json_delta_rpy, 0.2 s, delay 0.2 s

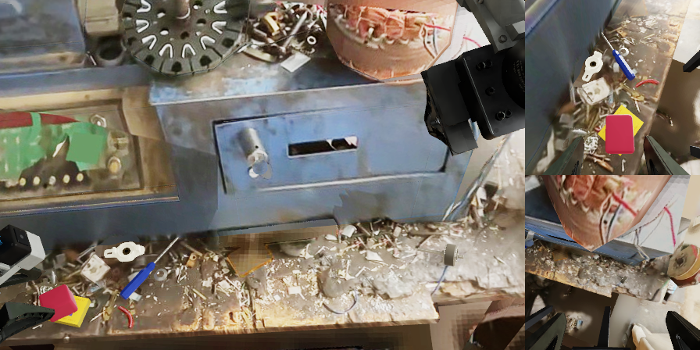R 280 -271 316, 48 0 -88, 3 -100 2, 92. L 382 198 56, 14 -71 -69, -99 -15 -4, 55. Camera -2 -4 712, 57 -13 -81, -30 -95 -6

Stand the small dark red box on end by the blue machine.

{"left": {"position": {"x": 0.0, "y": -2.1, "z": -4.8}, "rotation": {"roll": 0.3, "pitch": 0.2, "yaw": 0.0}, "grip": 0.59}}
